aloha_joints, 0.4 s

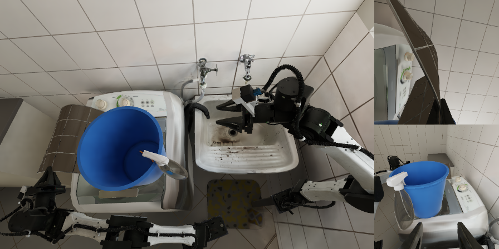R joints 29 81 98 -30 -35 -7, 300 51 751, 41 89 -17, 91 -42 1, 45. L joints 65 136 121 23 73 -108, 394 690 597, 99 -15 4, -1 18 98, 3. Camera 68 187 1217, 45 -6 -89, -32 -94 -10
[1.132, 2.381, 2.118, 0.405, 1.282, -1.889, 0.04, 0.507, 1.407, 1.718, -0.517, -0.615, -0.131, 0.48]

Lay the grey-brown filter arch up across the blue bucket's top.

[1.187, 2.285, 2.251, 0.186, 1.155, -1.941, 0.00, 0.507, 1.396, 1.728, -0.555, -0.652, -0.135, 0.49]
